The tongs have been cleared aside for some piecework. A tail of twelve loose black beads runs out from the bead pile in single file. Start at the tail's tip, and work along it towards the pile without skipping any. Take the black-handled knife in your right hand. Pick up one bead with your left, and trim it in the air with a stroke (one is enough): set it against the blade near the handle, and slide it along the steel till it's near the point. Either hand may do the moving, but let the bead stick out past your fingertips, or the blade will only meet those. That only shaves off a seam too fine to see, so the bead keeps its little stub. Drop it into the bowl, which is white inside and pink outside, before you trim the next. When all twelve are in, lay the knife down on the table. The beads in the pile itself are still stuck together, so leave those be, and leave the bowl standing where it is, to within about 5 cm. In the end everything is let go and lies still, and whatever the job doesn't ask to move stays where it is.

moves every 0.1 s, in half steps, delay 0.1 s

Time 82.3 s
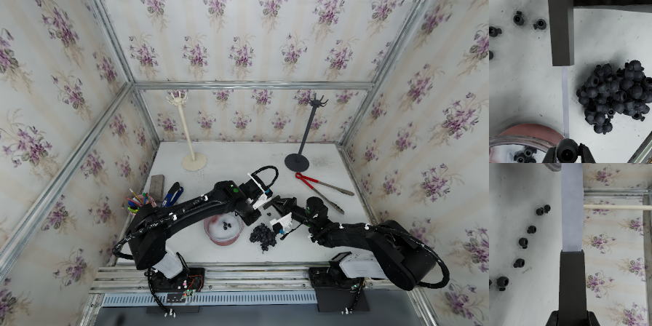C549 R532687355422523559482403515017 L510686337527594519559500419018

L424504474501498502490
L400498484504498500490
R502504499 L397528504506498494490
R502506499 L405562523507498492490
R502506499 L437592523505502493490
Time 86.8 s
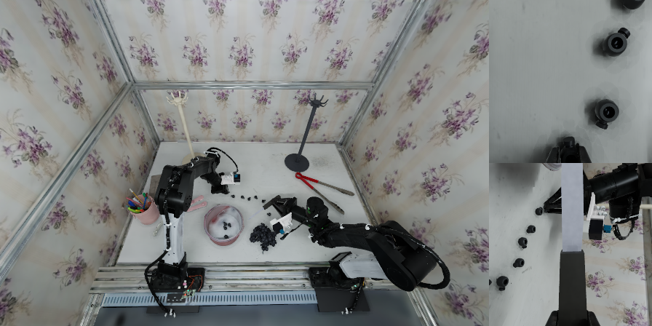C549 R532687355423523559483403516017 L482716385542591501506499400014

hold
L504468498501494502507
L506438494499486503500
L535402465498474505500
L565368439502464508500
L593356417503458510500
L601366401501454511500
L590386402498446513500
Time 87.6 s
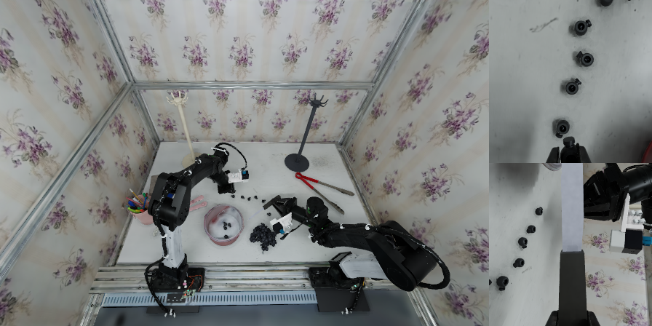C549 R532687355423523559483403516017 L493698375541591507518499402014

L579400404494442515500
L573414409494440515500
L575416420500440512500
L565438435505444509500
L552460446508450507500
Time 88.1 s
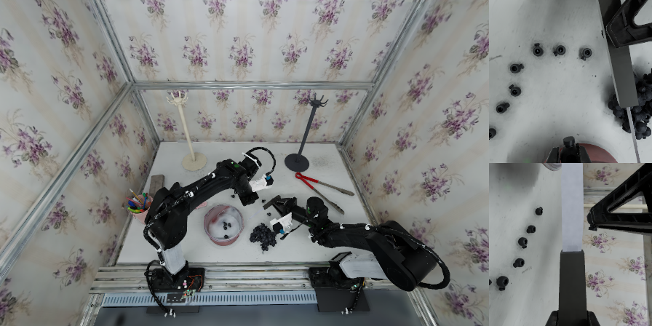C549 R533687355423523559483403516017 L515684351530595509542496409014

L534476467509458504500
L525480486510464501500
L512478505511474499500
L507478512512482498500
L504476516512488498500
